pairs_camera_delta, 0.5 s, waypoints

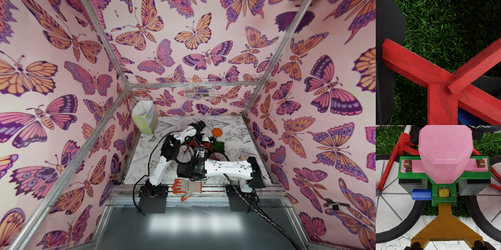R 75 233 687, 16 -2 99, 98 15 -15, 56. L 138 169 933, 44 65 62, -26 75 -61, 18. Camera 883, -2 -64 -77

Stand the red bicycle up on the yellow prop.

R: position x=-3 y=+1 z=+1 rotation rx=-1.6 ry=+2.9 rz=+2.8 grip=-4 | L: position x=+0 y=+0 z=+0 grip=-18
